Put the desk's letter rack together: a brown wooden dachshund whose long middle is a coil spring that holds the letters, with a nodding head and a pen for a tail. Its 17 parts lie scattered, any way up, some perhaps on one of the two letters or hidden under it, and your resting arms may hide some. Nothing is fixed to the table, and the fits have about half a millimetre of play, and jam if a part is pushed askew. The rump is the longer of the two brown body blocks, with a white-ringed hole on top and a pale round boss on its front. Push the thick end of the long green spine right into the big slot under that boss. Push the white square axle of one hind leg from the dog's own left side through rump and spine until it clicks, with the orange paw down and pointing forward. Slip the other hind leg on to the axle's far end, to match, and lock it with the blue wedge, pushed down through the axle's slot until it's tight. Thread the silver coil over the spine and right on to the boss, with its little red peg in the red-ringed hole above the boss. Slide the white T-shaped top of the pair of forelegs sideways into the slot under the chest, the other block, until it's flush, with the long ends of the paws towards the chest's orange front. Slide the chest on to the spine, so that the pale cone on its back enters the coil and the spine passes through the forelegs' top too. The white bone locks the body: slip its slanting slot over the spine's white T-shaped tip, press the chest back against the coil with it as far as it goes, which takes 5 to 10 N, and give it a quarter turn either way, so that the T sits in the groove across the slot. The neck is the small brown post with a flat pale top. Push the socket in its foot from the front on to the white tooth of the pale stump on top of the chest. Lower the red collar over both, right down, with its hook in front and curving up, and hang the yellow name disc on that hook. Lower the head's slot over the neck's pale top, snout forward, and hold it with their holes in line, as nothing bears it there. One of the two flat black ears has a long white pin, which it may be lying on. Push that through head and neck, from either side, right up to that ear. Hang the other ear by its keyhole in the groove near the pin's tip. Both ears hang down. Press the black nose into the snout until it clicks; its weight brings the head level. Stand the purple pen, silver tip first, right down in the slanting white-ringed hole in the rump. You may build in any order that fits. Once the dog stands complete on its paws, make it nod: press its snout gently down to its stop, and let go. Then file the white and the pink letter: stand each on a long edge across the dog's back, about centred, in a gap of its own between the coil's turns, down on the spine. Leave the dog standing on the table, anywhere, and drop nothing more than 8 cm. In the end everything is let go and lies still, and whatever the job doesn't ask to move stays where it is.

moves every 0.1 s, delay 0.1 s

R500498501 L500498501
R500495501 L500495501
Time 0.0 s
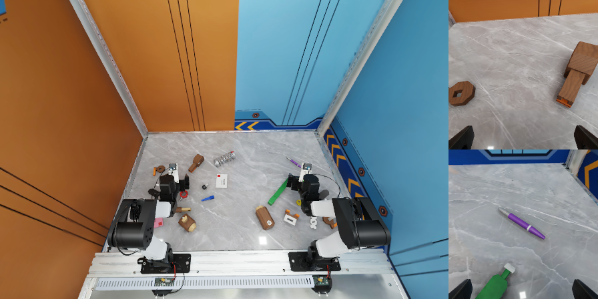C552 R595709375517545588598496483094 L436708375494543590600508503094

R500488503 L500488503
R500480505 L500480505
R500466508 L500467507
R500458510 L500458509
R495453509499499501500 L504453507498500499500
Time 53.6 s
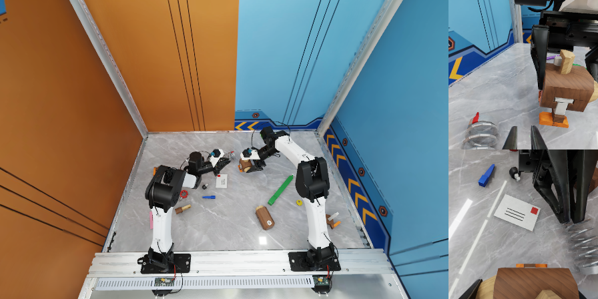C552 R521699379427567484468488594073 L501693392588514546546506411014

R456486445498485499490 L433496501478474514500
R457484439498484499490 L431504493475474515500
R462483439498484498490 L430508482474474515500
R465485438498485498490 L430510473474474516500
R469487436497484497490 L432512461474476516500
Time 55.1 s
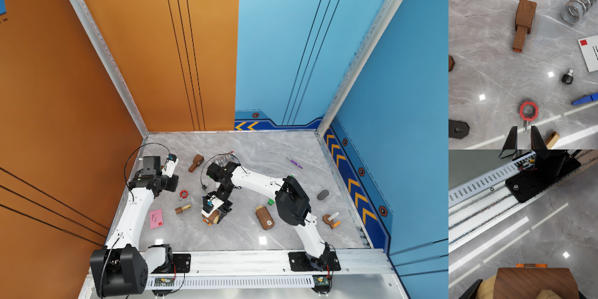C552 R484700315455568442419497559073 L442686353518583553596498471014

R498525510 L484513456486495506500
R498519509 L489511471491498504500
R499518508 L493509480494499503500
R501519507 L494506486497499502500
R501519507500502498490 L496505489
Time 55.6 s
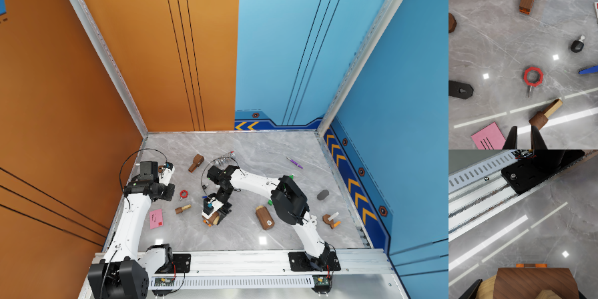C552 R483706316454568442419496559073 L438688343511590543597500475014

R502518506500502497490 L496505490
R501516506500502497490 L497505490
R501514506500502497490 L497503492
R501513506499502497490 L498501496
R502513506499502497490
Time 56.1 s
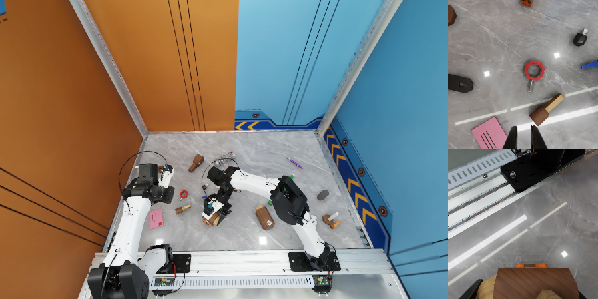C552 R483707316454568443419495559073 L437689340510590542597501476014

R502512505499502497490
R501508504
R500503502
hold
hold
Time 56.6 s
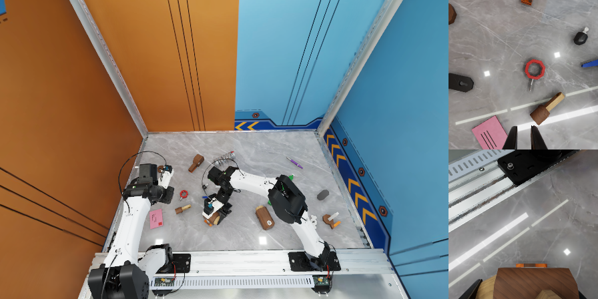C552 R483710318455569443420498560073 L437689340510590542597501476014

R500501500500500500517
R500501500500500500517
R500501500500500500516
hold
hold
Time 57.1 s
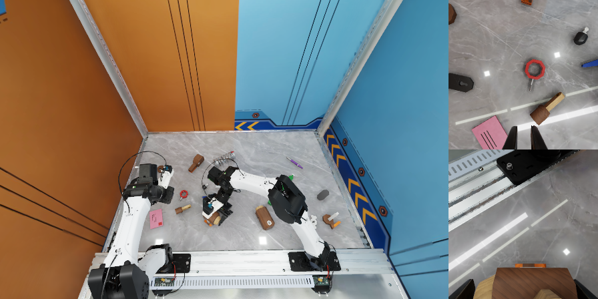C552 R483710318455569443420497560089 L437689340510590542597501476014

hold
R503493502
R506484505
R508477508
R508471509
R508469508
R510469505
R510467505
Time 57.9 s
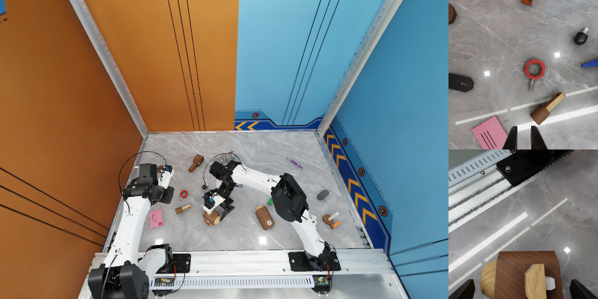C552 R485704321454569443421499562089 L437689340510590542597501476014

R511467505
R511466505
R511468504
R512468503
R512470503
